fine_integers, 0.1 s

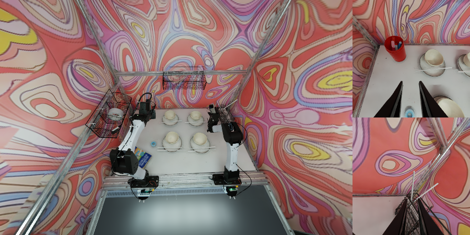R 575 -338 183, 86 -48 16, -48 -70 52, 20. L 447 271 264, 77 0 -64, 1 -100 1, 30. Camera -125 76 882, 64 -2 -76, -3 -100 0
57519,-33819,18253,16522,437,16729,1970,44695,27070,26449,28442,179,13336,3027

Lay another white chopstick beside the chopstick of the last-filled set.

57910,-33278,19349,16209,395,17439,1972,44710,27095,26429,28430,175,13361,3036
